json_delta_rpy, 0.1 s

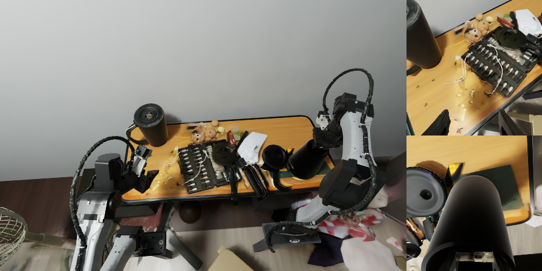R 279 -432 188, 6 -2 -100, -17 -98 0, 36. L 212 215 238, 63 -43 -65, -57 -82 -1, 52. Camera -103 29 923, 54 -1 -84, -7 -100 -3

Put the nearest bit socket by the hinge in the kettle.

{"right": {"position": {"x": -0.2, "y": -0.5, "z": -0.3}, "rotation": {"roll": 0.0, "pitch": -0.2, "yaw": 0.0}, "grip": 0.52}}
